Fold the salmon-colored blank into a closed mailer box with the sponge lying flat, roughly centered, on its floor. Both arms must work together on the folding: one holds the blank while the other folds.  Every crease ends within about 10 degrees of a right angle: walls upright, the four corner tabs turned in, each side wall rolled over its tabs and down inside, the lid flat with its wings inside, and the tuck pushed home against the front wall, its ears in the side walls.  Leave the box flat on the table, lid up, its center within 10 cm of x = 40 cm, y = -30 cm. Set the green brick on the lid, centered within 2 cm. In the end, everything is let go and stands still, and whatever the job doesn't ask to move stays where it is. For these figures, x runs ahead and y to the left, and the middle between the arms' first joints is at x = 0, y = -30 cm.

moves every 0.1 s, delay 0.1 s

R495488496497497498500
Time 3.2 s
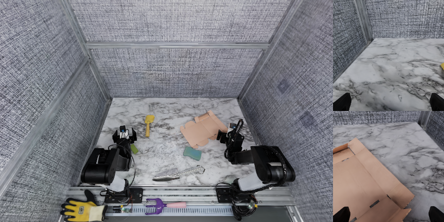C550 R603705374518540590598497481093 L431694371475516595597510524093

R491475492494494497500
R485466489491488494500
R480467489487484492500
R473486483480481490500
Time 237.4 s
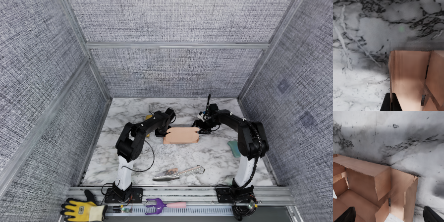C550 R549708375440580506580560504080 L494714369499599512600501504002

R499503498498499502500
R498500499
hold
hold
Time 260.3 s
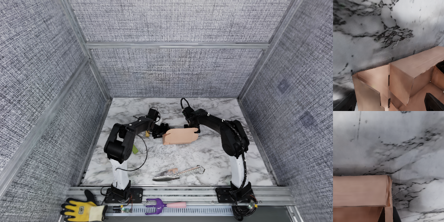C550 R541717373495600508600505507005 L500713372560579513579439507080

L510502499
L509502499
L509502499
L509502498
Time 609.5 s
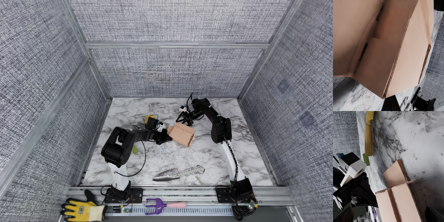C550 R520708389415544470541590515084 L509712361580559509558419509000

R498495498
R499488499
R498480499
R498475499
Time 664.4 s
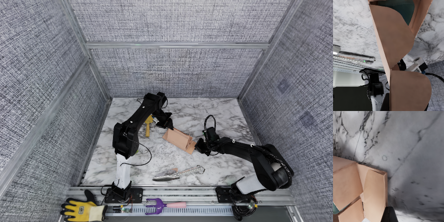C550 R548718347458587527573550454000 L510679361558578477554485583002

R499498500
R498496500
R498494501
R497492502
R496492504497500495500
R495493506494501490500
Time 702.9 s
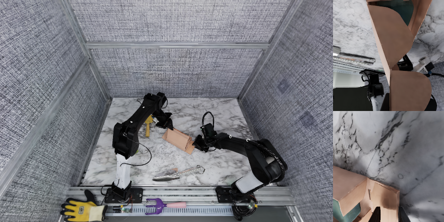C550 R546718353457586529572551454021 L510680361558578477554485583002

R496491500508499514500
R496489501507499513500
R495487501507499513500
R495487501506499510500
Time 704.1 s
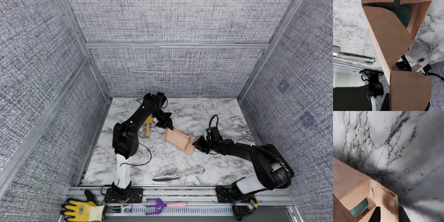C550 R545715353445576535563566458021 L509679361558578477553485583002

R498497501
R499498501
hold
hold
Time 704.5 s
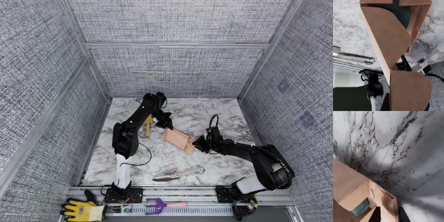C550 R545714353444575536563566459021 L509679361558578477553485583002

hold
R500502501499500498500
R501504500497500495500
R502507500495500492500
R504509500493500488500
R505513498492500486500
R508518494490500484500
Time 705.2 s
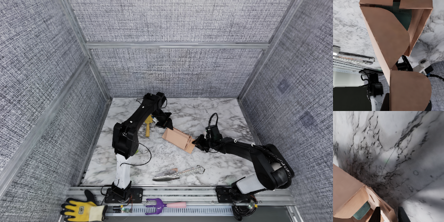C550 R545713354447578534565563458021 L509679361559578477553484583002

R511518492490500484500
R513516490489501484500
R516514488489501484500
R518513486489501484500
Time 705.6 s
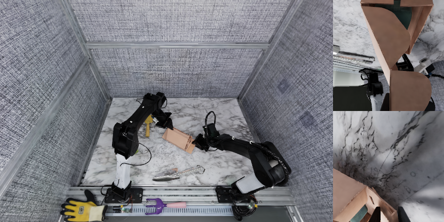C550 R545714354454583530570555455021 L510679361559577477553484583002

R518511485487500482500
R519509484486500479500 L498502501
R519509485482500477509 L497502502
R521512485480499476509 L497502502
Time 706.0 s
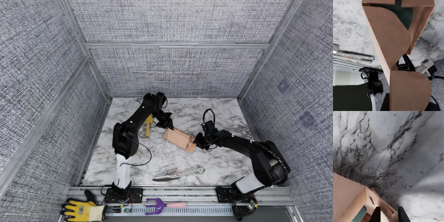C550 R546711354462589525575546452024 L510679361560577476553484583002

R524515485477499475516 L497502502
R526517481475499474511 L497502502
R524516479479499478506 L497502502
R523515476484499482500 L497502502
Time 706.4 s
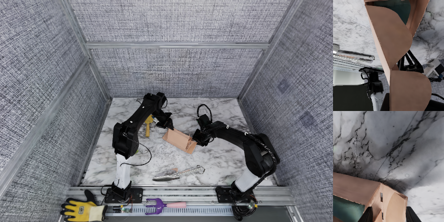C550 R547712357474596513580529448039 L510679360559577476553484583002

R522514474487499485500 L498502502
R519513477489499487500 L498502502
R517512480490499489500 L499501501
R516512482491499489500
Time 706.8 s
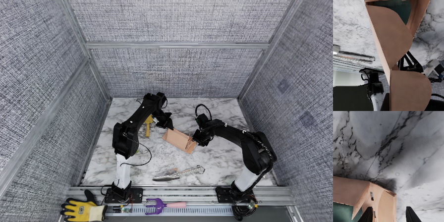C550 R549712355479597509582523447039 L510679361558578477554485583002

R514510484492499491500
R511507487493500493500
R507503490495500496500
R504501494497500498500
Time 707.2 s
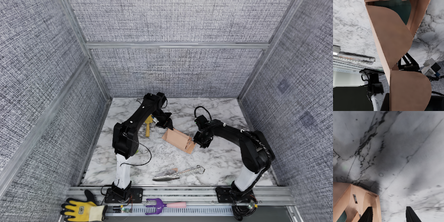C550 R552715352486599503583514446039 L510679361558578477554485583002

R502501496
hold
hold
hold
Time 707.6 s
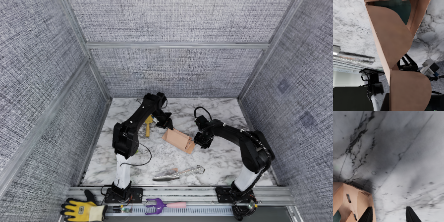C550 R553715351487599502583512446039 L510679361558578477554485583002

hold
R497499498501501497509
R496498495502502493509
R496499492502502493517
R498500492502503495512
R502503496501504498507
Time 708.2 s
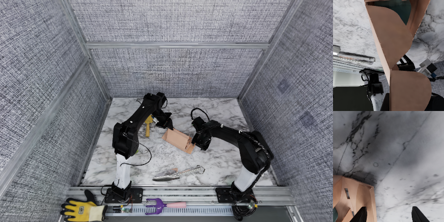C550 R550715348492600503585509448059 L510679361558578477554485583002

R504506498501504499500
R504505498501504499500
R504506499501503499500
R503507499
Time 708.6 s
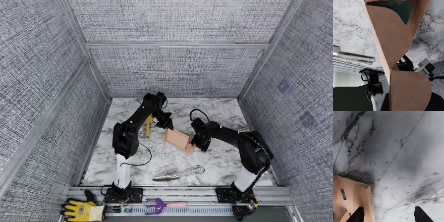C550 R551716348493600503584508447059 L510679361558578477554484583002

R503509499
R504510498
R504509498
R504509498
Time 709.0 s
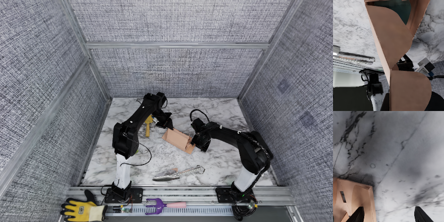C550 R551717348492600504584509447059 L510679361558578477554484583002

R503507498
R504507498
R504506497
R504506497
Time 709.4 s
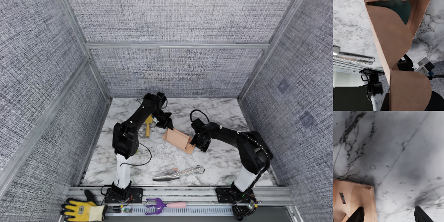C550 R551718348492600505584509447059 L510679361558578477554484583002

R504505497
R503503498
R502502499
R502502499
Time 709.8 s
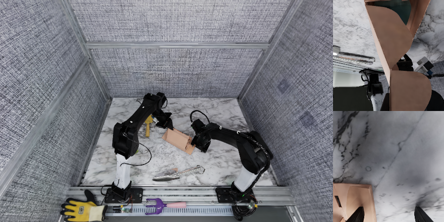C550 R551718348492600504584509446059 L510679361558578477554484583002

R502502499
R502502499
R502502499
R502501499
R502501499
R502501499
R502501499
R502501499
R501503499
R500505500
R501506500
R501507499
R502507499500500499496
R502507499
R503507498499500499493
R504507497499500499495
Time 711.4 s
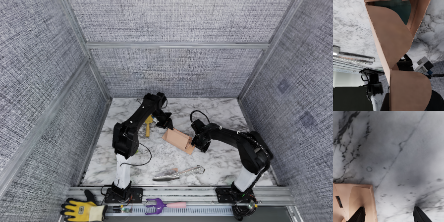C550 R551718348492600505583510446055 L510679361558578477554484583002

R504507497
R504508495
R504508495
R504508495
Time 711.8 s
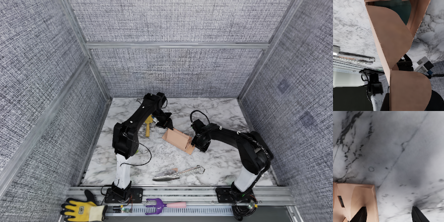C550 R550718348491599506583511446053 L510679361558578477554484583002

R504508495
R504508495
R504508495
R504508495
R504508495
R504508495
R504508495
R504508495
R504508495
R504508496498500499500
R504509496499500500500
R504509496499500501500
R504510496500499501500
R504510496
R504510496
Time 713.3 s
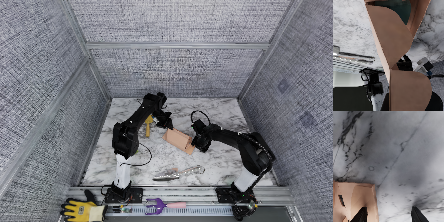C550 R550718348490599508583513446052 L510679361558578477554484583002

R504510496
R504511496497500500500
R504511496497500500500
R504510496497500500500
R504510496497500500500
R504511496497500500500
R504511496
R504510496
R504510496
R504510496
R504511496
R504511496
R504511496
R504510496
R504510496
R504511496497499500495
R504511497497499500495
R504510497497499500495
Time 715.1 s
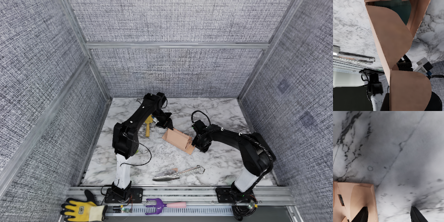C550 R551718348490599508583513446048 L510679361558578477554484583002

R503510498
R503510497
R504510497
R504510497
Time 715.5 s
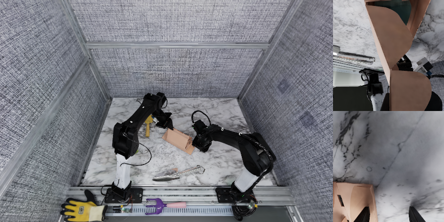C550 R551718348489599508583513445046 L510679361558578477554484583002

R503510497
R503510497
R503510497
R503510497
R503510497
R503510497
R503510497
R503510497
R503510497
R503510497
R503510497
R503510497
R504511497498499499495
R505511497498499499495
R505511496
R506511495
R506511496
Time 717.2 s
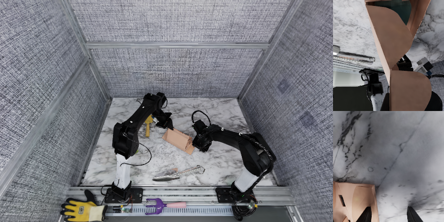C550 R551718348489599509583514445042 L510679361558578477554484583002

R506512495497499499500
R506512496497499499500
R506511496497499499500
R506512495497499499500
R506512495497499498500
R506512495497499498500
R506512496497499498500
R506512496497499498500
R506512496497499498500
R506511496497499498500
R506512495497499498500
R506512495497499498500
R504509497498499499500
R503506498
R501504499498499500500
R500501500
R500496500
R501490501
R503481501500499502500
R503472502501499503500
R508467505503498505500
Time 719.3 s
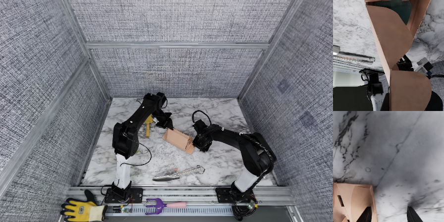C550 R553718347490599506582512444042 L510679361558578477554484583002

R510461508505497507500
R512457514508497510500
R514457515508496511500
R514459514508495512500
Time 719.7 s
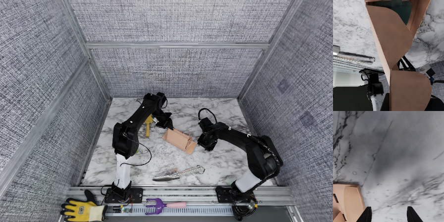C550 R561712348489599508580513442042 L510679361558578477554484583002

R514460513508494512500
R504465511508494511500
R494470510507493510500
R488475509507493509500
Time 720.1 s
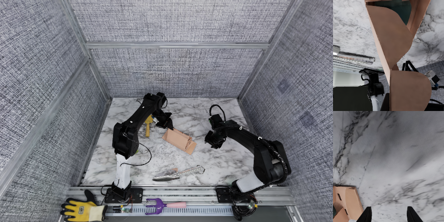C550 R568708350486599509579517441042 L510679361558578477554484583002

R486476510507494508500
R487477510507496508500
R487477510507496507500
R489479510506497506500
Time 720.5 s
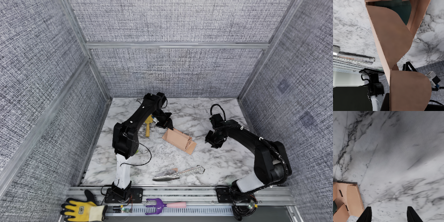C550 R567705350482598511580521444042 L510679361558578477554484583002

R493486507504498504500
R496495502502499502500
hold
hold
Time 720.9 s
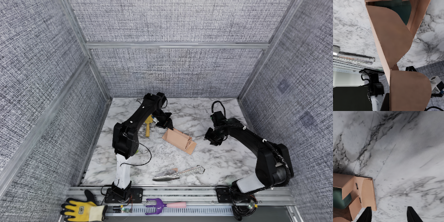C550 R565701352478597514581526447042 L510679361558578477554484583002

R501502499
R500502499
R501503499
R501502499
R500502499
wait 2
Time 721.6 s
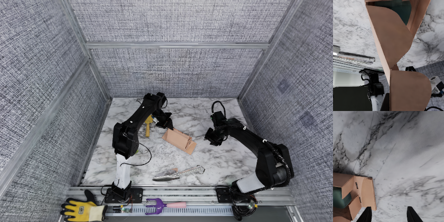C550 R565702352478597514581526447042 L510679361558578477554484583002

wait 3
R513495503500495502500
R526490505501489503500
R533486511501485503507
R531482515502482503507
R517484523502479504508
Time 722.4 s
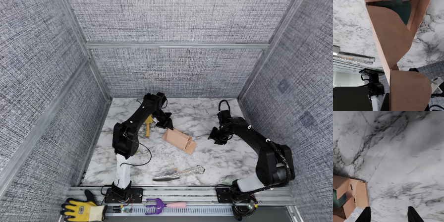C550 R575698355476596515583529453047 L510679361558578477554484583002

R509492526500478504500
R501498531498477505507
R498498536498477505505
R497498526499483505500
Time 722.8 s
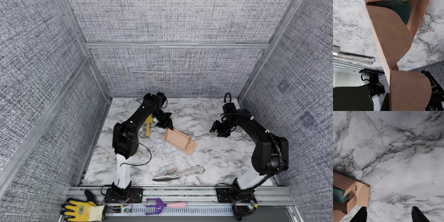C550 R576696367470595511590532471055 L510679361558578477554484583002

R498500511498489503500 L501500501500499500499
R499501496497494503500 L504500501500497500499
R500501496496496502500 L506500502500495500499
R500501498497498502500 L509499503501494500499
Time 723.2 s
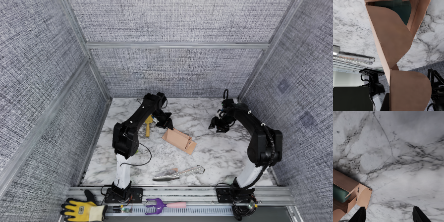C550 R576696370468594509592533479055 L510680361559578477552485584002

R500501499497498502500 L511498504501492500499
L513498504501491500499
L514497505501490499499
L515497507502490499499
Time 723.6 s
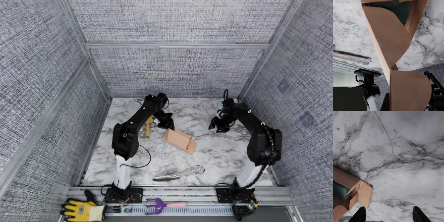C550 R576696369466594506592534480055 L512680361559579481547487588002

L516496508502489499499
L516496508502489499499
L516496508502489498499
L516496509502489498499
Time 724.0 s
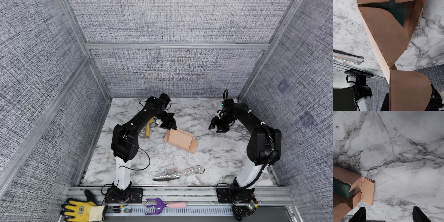C550 R576696369466594506592534480055 L516680361559579486538487591002

L516496510502489498499
L517495510503489498499
L516495509503490498499
L515494509503490498499
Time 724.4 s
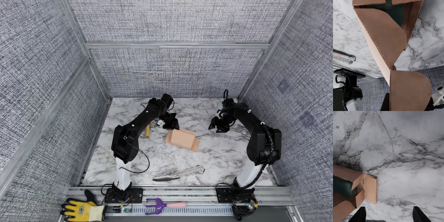C550 R576696369466594506592534480055 L519681363560580491530488595002

L513494509503491498499
L512494509503492498499
L508494503503494497499
L506494498503496497499
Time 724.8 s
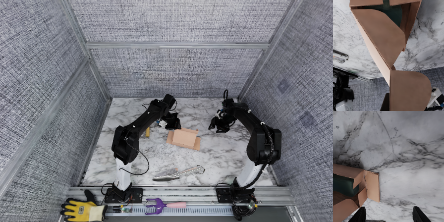C550 R576696369466594506592534480055 L522681363560580496523488596002

L503494494503498497499
L504494494503499498499
L504494495503499498499
L504495496503499497499
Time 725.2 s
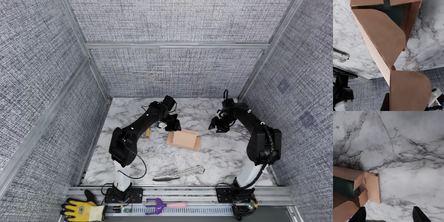C550 R576696369466594506592534480055 L521681360560580496522488597002

L504495495503499497499
L503495495503499497499
L505495497503500498499
L505495500503500498499
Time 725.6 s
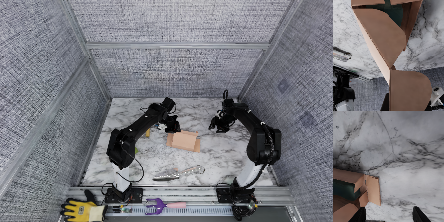C550 R576696369466594506592534480055 L520681358560580497522488597002

L506496503503500498499
L505496503503500497499
L505496503503500497499
L505496503503500497499
L505495503502500498499
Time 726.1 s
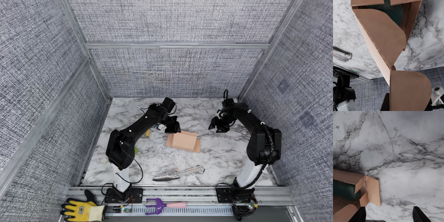C550 R576696369466594506592534480055 L521681358560580498522487597002

L504496502
L503496501
L502497502
L501497501
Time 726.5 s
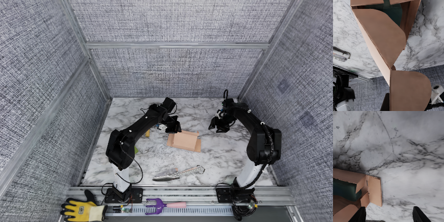C550 R576696369466594506592534480055 L522681358561579498521486597002

L501497501
L501497501
L501497501
L501497501
L500498501
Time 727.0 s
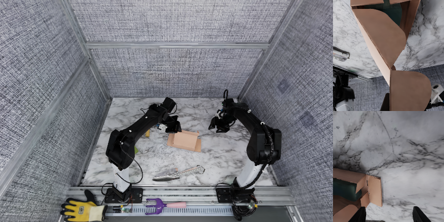C550 R576696369466594506592534480055 L522680359561579499521485597002

hold
hold
hold
R489503497496499496495
R477507495491498492495
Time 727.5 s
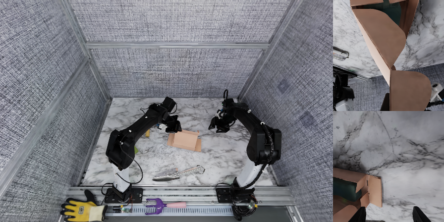C550 R576696370466594506592534480054 L522680359561579499521485596002

R468510491486497488490
R463512486483497486493
R467512483482498485490
R473511484482500485493
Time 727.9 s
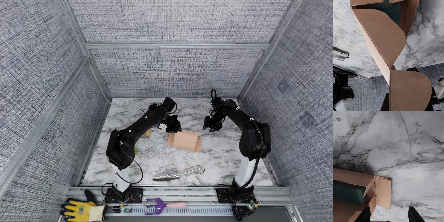C550 R563699370476597494596523482042 L522680359561579499521485596002

R484508485485501488500
R487507485488501490494
R490505484491501492494
R489504487492501493500
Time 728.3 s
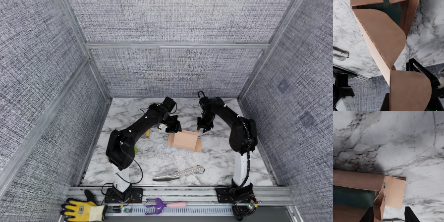C550 R556701370483597484597514480033 L522680359561579499521485597002

R489504488494500494500
R492506488495500495495
R496507487495500496495
R497508488496500497500
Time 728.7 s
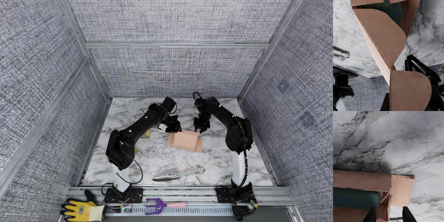C550 R551702369485597483597511480029 L522680359561579499521485597002

R497509488496500497500
R496511487496499497500
R495513486496499497500
R497512487496499497500
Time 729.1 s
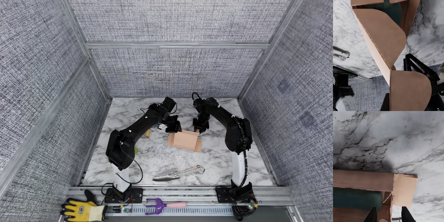C550 R550703368486597482597511479029 L522680358561579499521485597002

R499509488496499497500
R501507490496499497500
R502506490496499497500
R502506490496499497500
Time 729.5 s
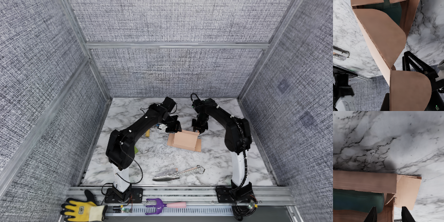C550 R549704368486597482597510479029 L522680358561579499521485597002

R502506490496499497500
R502506491497499498500
R502504492497499498500
R502502495
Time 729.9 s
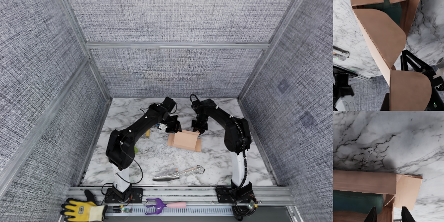C550 R549706366487597479598509480029 L522680358561579499521485597002

R501500498
hold
hold
R500503498500500500493
R500507497500499500493
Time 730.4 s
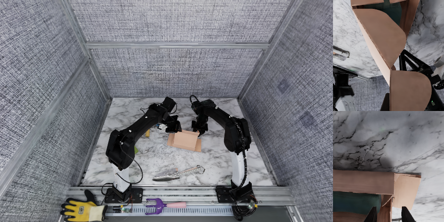C550 R549706365488597479598508480026 L522680358561579499521485597002

R500510498
R499510501
R498509504503499501500
R498509504
